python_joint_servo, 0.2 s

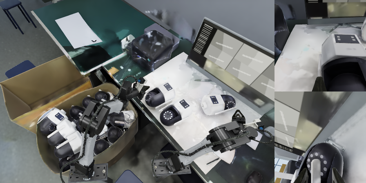R joints -76 123 54 60 -51 57, 245 -668 107, 91 -41 -10, -26 -36 -90, 37. L joints -31 126 75 35 30 7, 462 -146 130, 47 -86 -22, -88 -48 1, 0. Camera -126 -44 981, 55 -3 -83, -7 -100 -1
right.servo_j([-1.323, 2.147, 0.942, 1.043, -0.897, 0.999])
right.gripper.move(0.037)
left.servo_j([-0.543, 2.196, 1.316, 0.619, 0.515, 0.119])
left.gripper.move(0.000)

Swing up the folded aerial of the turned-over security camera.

right.servo_j([-1.355, 2.119, 1.206, 0.392, -1.155, 0.640])
right.gripper.move(0.038)
